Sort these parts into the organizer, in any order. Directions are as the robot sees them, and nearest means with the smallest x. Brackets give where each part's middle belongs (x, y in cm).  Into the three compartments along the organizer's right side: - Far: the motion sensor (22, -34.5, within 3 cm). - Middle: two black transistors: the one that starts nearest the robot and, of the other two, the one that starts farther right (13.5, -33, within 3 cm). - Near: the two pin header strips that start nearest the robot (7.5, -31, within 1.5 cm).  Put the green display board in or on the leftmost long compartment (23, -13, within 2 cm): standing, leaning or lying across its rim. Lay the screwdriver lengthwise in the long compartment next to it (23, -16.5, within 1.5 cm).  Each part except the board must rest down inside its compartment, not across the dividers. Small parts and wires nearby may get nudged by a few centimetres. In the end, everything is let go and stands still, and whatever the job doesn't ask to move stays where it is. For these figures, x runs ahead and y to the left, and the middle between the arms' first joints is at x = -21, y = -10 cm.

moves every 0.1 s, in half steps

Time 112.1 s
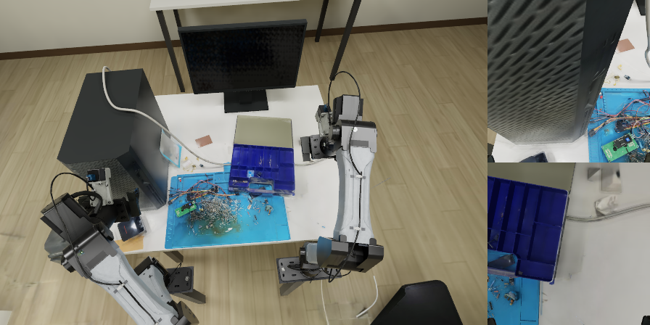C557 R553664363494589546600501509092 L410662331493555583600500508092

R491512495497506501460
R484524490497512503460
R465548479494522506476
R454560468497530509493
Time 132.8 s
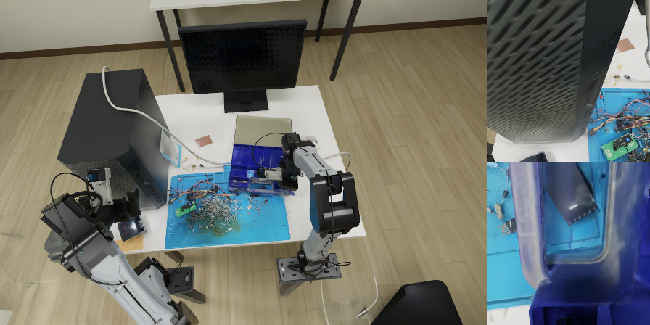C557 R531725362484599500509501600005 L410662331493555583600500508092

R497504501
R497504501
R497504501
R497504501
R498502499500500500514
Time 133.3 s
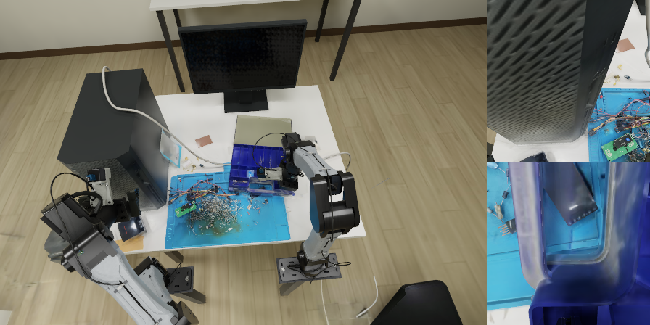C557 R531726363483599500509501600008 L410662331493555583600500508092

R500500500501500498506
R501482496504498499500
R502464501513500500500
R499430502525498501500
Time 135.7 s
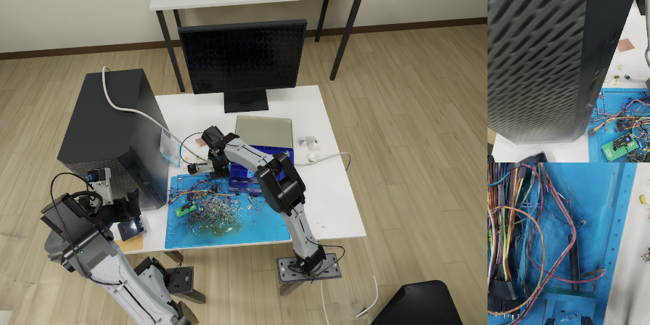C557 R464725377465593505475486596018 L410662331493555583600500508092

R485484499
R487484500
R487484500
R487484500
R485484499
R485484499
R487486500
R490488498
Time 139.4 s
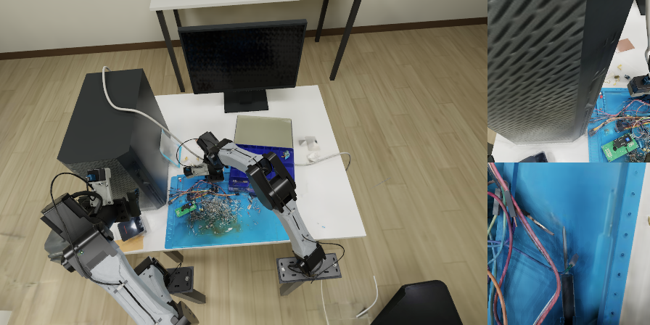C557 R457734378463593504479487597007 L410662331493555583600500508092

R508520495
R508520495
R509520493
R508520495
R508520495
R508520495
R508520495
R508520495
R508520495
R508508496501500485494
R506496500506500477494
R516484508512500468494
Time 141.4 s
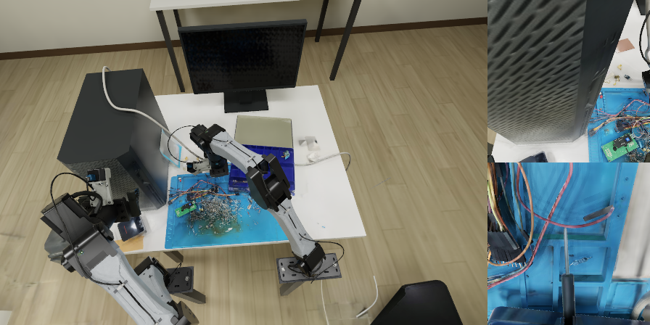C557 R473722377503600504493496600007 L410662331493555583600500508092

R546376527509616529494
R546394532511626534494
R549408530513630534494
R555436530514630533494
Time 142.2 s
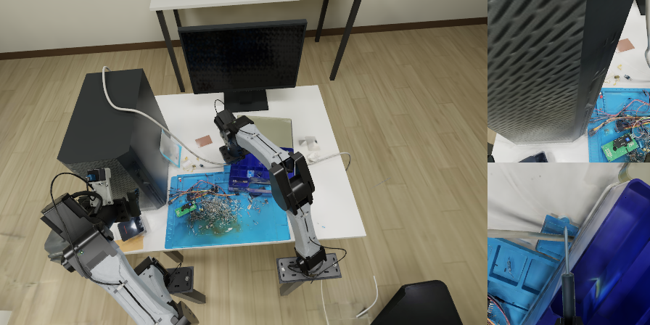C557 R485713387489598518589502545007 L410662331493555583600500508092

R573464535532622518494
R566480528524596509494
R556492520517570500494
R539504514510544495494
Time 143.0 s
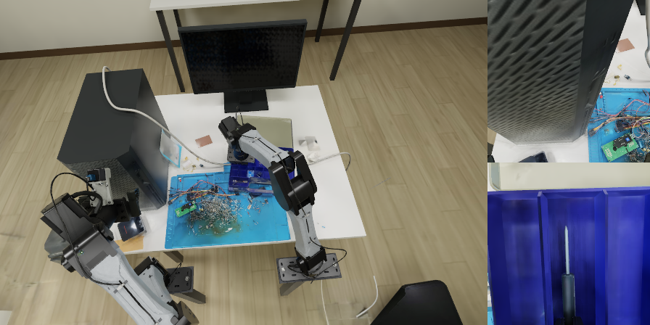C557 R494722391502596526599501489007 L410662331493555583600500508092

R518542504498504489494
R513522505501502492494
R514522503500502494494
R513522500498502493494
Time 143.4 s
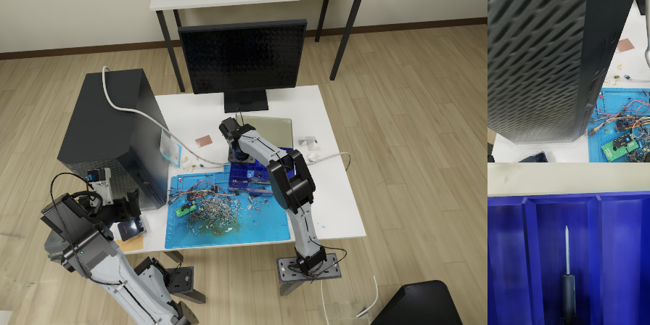C557 R495723392504596527599499488007 L410662331493555583600500508092

R511522500498502495494
R511520500498502495494
R511522500498502495494
R509520499498502495494
R510522497498502495494
R504510499499500497514 L510516497497504501460
R500500500500500500506 L522530493496508501460
L545566488489516502479
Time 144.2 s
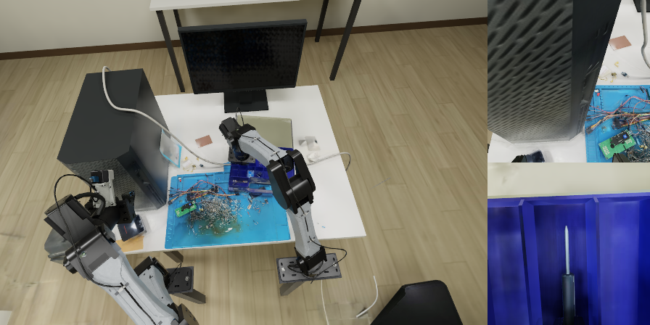C557 R495723392505596527599499488009 L411664330495555583600500507054

L562594486483524505500
R502484501503500503500 L566610494473540511500
R502468501507500505500 L561612503464550517500
R502434501514500509500 L553612517456566529500
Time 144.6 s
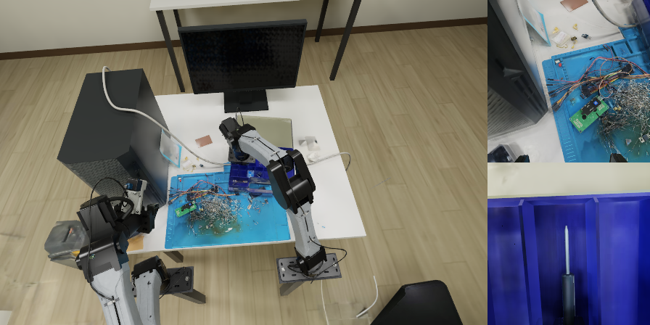C557 R495723392505596527599499488009 L425680329514565575598501480050

R501402498521500514500 L554612528453580541500
R504398459520512516500 L545610533458590553500
R510406421516524514500 L539606533466596560500
R512434379510536512500 L520616544478584554500
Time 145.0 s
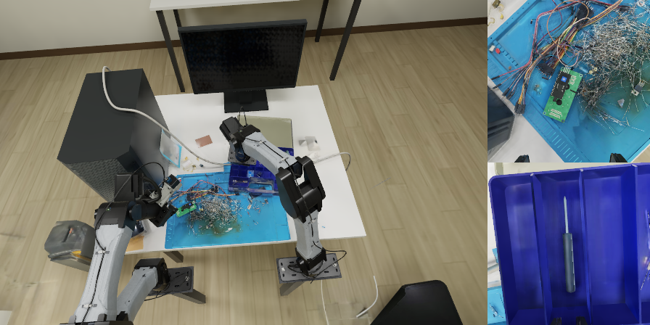C557 R494714384499595530598506483011 L436699335528587541573509432050

R513456358507542511500 L506628553487570547500
R521472352505548508507 L493624542487550536500
R524478356507552509507 L488610528483538528500
R525508377510548508500 L491584514483524517500
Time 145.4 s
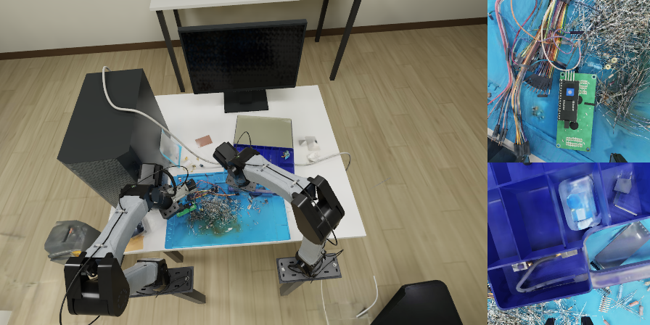C557 R495713357501597525594508466018 L436718344521594527552512415050

R524536394512542509500 L496570505481516510500
R523556436510534502500 L499544497487510506500
R522558468508526496500 L499524496492506504500
R519544500508518495500 L499512496499506504500
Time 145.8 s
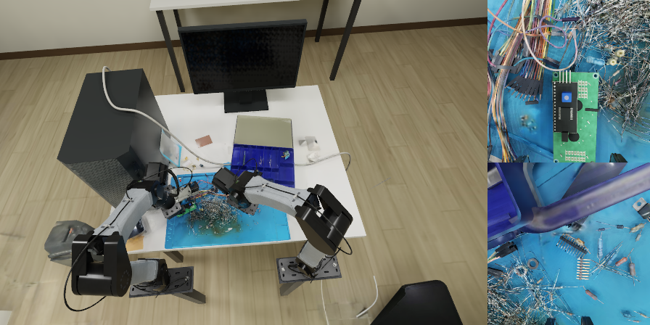C557 R496724345504597524588508453018 L436724344520596520548508413050

R518542509504512489500 L501510496
R517524511506506489500 L501510496
R516508510509504493500 L499510496
R515494512512502496500 L499510496
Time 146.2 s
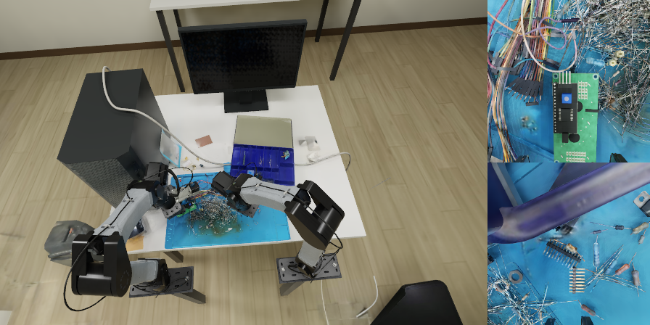C557 R496729344508597521587504451018 L436724344520596520548508412050

R515492512512502496500 L499510496
R513492511510502495500 L499510496
R513492511510502495500 L499510496
R513492511510502495500 L499510496
R513490511511502498500 L499508496
R513490511511502498500 L499506496
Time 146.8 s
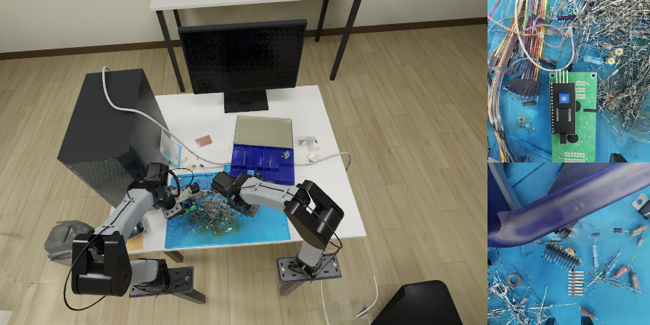C557 R497729345509597522587503451018 L436725344519596519547508412050

R512490509510502497500
R510490508509502499500
R508490507509500499500
R508490507509500499500
R508490507509500499500
R508490507509500499500
R508490507509500499500
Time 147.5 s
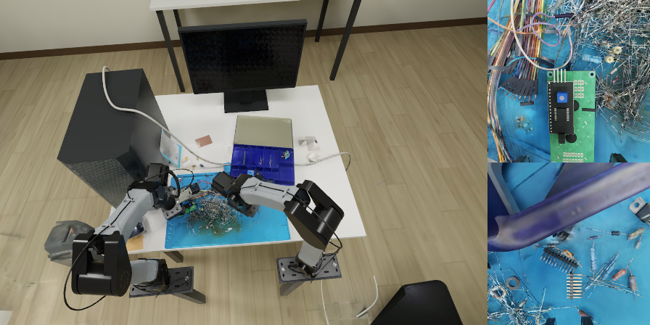C557 R497730345510597523587503450018 L436725344519596519546508412050

R508490507509500499500
R504490506506500500500
R501488504
R499490502
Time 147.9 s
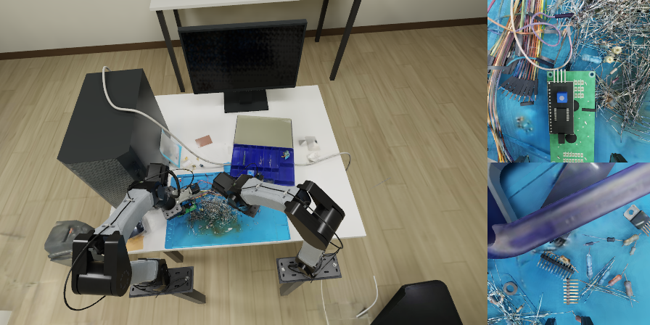C557 R498729345511596525587503450018 L436726344519596519546508412050

R499492502
R499492502
R499492502
R499492502
R499492502
R499494502
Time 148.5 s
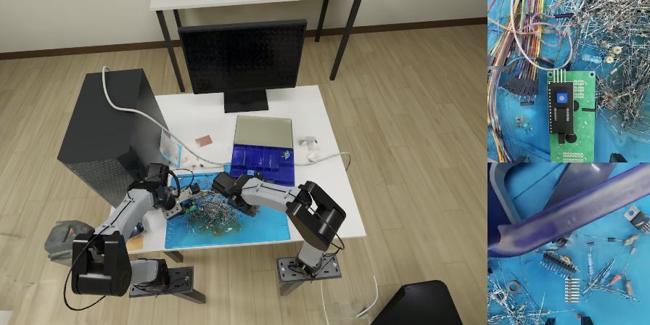C557 R498729346510596525587504450018 L436726344519596519546508412050

hold
hold
hold
R504512508499502497500 L505512504496500499500
R508526513497504497500 L508524507494500500500
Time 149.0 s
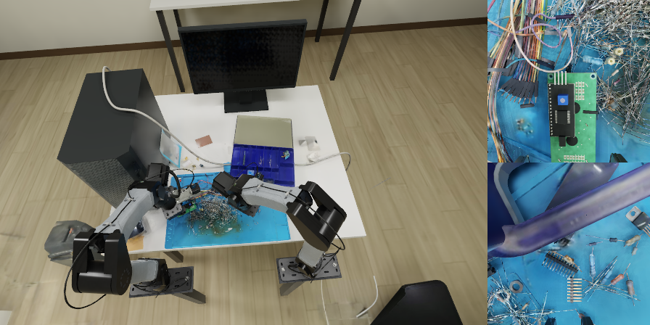C557 R497728346509596526586506450018 L436727344519596518546508411050

R509536512494502494500 L511532506490498498500
R514548507491502488500 L509530503490498498500
R514550503490500486500 L506528502490496498500
R514548503490500488500 L506528502490496498500
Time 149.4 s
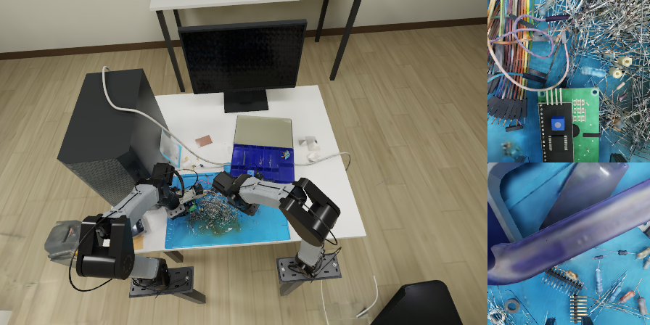C557 R498733348512596524586502449018 L437732345519597513544503410050

R512536502491500490500 L506526500492494499500
R511526500492500493500 L506526500492494499500
R507518498494500494487 L504516499494494500500
R507518498496500494487 L503510499494496498500
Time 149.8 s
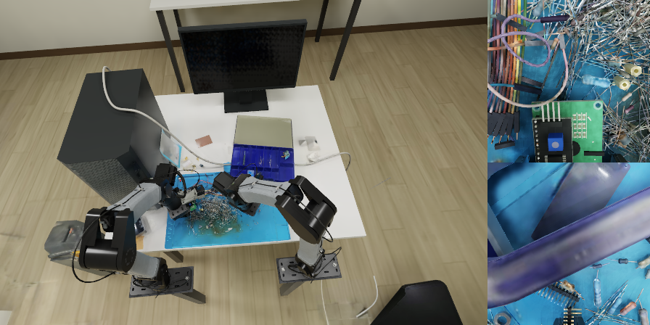C557 R499735348513596523586500449007 L438735345519598510545501411050

R507518498496500494500 L503510499494496500478
R507518498496500494500 L503510499494496500478
R507518498496500494500 L501510498496496501490
R507518498496500494500 L499510497496496501494
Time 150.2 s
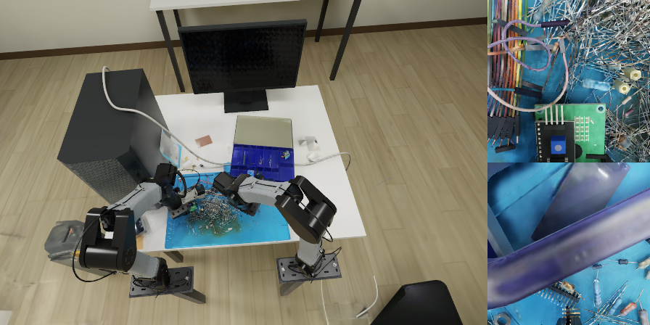C557 R499735348514596523586500449005 L438735345520597510545501411035

R505516498495500496506 L499510497496496501494
R505516498495500496500 L499510497494496500494
R505516498495500496500 L499510497494496500504
R506516496495500496500 L499510497496496501500
R506516496495500496500 L499510497496496501500
R506516496495500496500 L499510497494496500500
R501500492496498499500 L495494496500494500500
R498484489499496502500 L491476495504494499500
R496450492503500510500 L496446499511492500500
R494416498508506518500 L502416505518490498500
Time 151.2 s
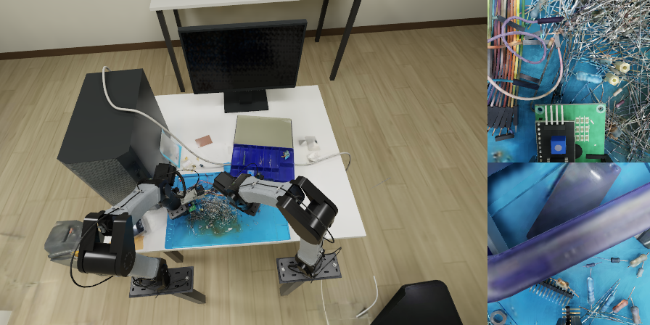C557 R500734348514596523586499449005 L438733344519597511545501411035

R509380510504528525500 L522388533517474495500
R518362519499548527500 L540368561513460492500
R543378539498572535500 L565372596514446490500
R561400548498586540500 L579388610510436489500
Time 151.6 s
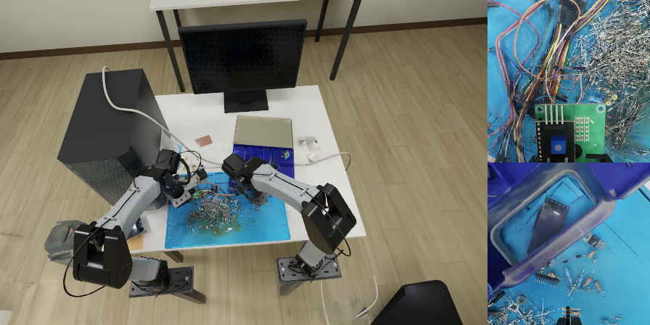C557 R508715351511598519570505429005 L446714352519596520557506418035

R588440545496598541500 L593428614502426488500
R595466543498604542500 L594452617500416487500
R593482538500596540500 L595470619501414485500
R586492533503588539500 L593474625505412487500
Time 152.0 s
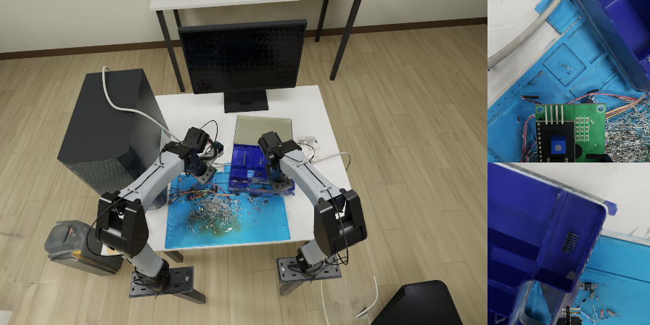C557 R525711358505599514527512404005 L462709368517596525577503437035

R558512521500566530500 L594478630507412486500
R534526512497550525500 L595478630511412487500
R510538502490530516500 L584480615509422488500
R499548496481516510500 L573482605510432491500
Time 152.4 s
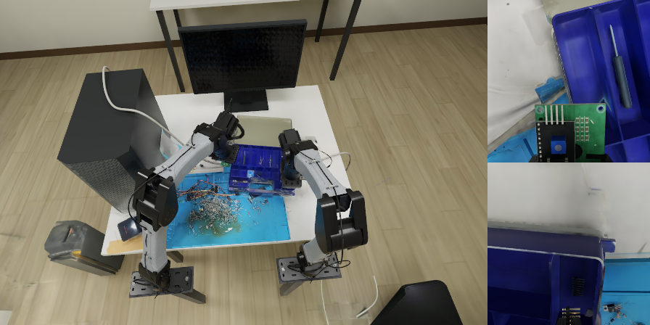C557 R535714362499599514495514401005 L480710388511594531595500468035

R491558495477508504500 L544498578506448494500
R491558495477506504500 L525512556504460499500
R493552495480506503500 L504528529499472504500
R493546495482504504500 L500534519496482505500
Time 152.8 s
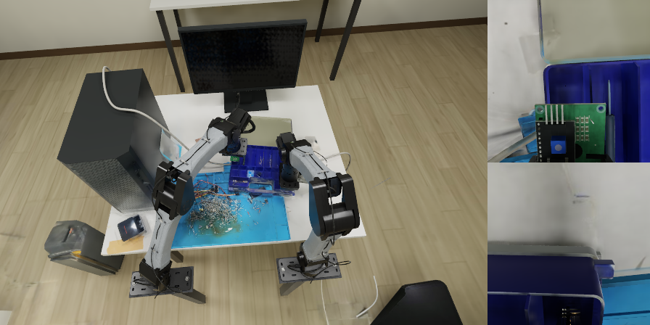C557 R535724362501600501493501400005 L487715397504595531599500488035

R492528497488504504500 L496532511496488505500
R492520497492504504500 L498526512498492506500
R492518497492504504500 L498524512499492504500
R493518495492504504500 L498522512499492504500
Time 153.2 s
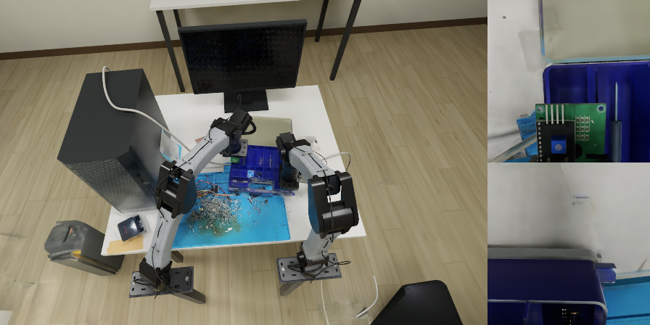C557 R535725362501600500493500400005 L487717397503595530599501488035

R492518497492504504500 L497522509499492504500
R493518495492504504500 L497522509499492502500
R493518495492504504500 L497522509499492502500
R493518495492504504500 L497522509499492504500
R493518495492504504500 L497522509499492504500
R493518495492504504500 L497522509499492502500
R496510499495502502514 L499510504499496502520
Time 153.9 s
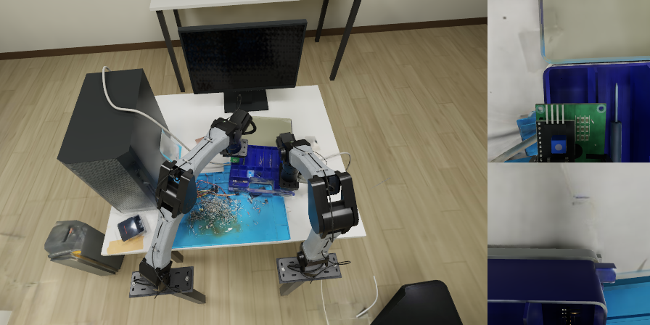C557 R535725362501600500493500400005 L487717397502595530599501489035

R498500499500500500507 L501500498500500500520
R500482500506500502500 L500496500500500500511
R498462499512500502500 L500494500
R498430499526500505500 L500474500505500498500
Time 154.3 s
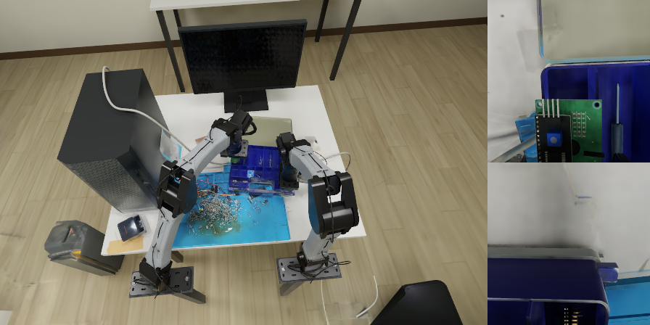C557 R535723362500600503493503400012 L487718397502596529599501489054

R498404499536500507500 L500456500508500495500
R492414493528476499500 L500422500514500490500
R488436485517454489500 L499384502522498487500
R476464479508426473500 L490380475524520485500
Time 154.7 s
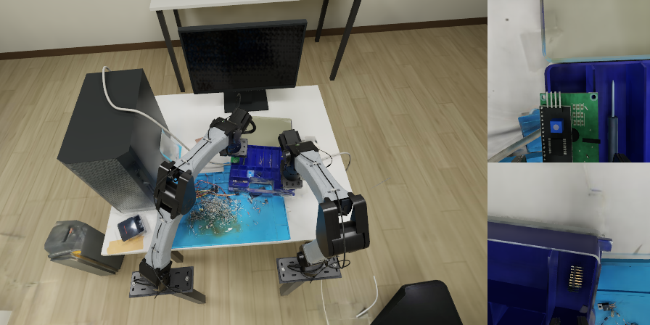C557 R535713361501599515505515401012 L487713397504594533599500488054

R466470477510406465500 L477396445523540489500
R464474476516396461506 L456436397515560499500
R472480473518392457506 L445468370509570505500
R472488471524392458500 L440482353507580509466
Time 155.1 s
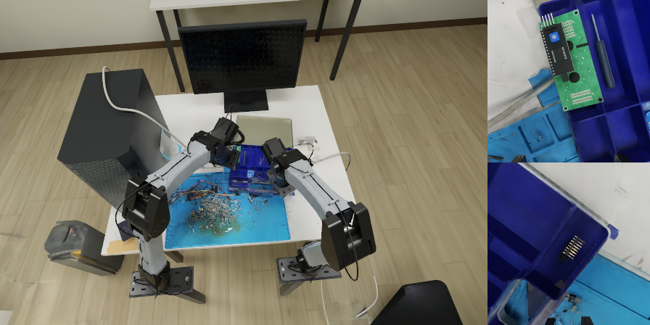C557 R529711356508597522551515415018 L481706382513592537594500466054

R469488474529390461500 L442480354510586508466
R470490472533392463500 L443476358512586507484
R470494472536392466500 L442476360515584505500
R467526469538396471500 L444490361516582504500
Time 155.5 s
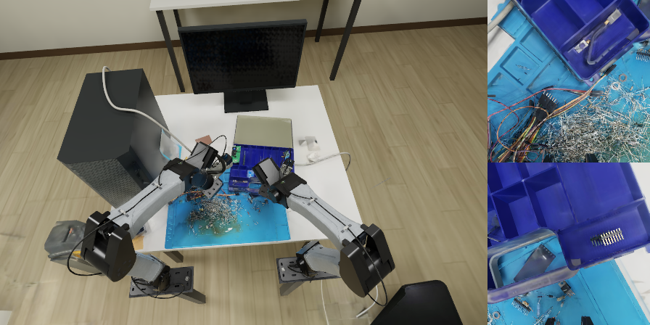C557 R522711352504589544590517459018 L470707356523592531571505430021

R462554465537398475500 L445506359516582504500
R472574471522420474500 L451540372512572502500
R482578481509440476500 L458568387510560502500
R487564495497462480500 L475580423502544501500
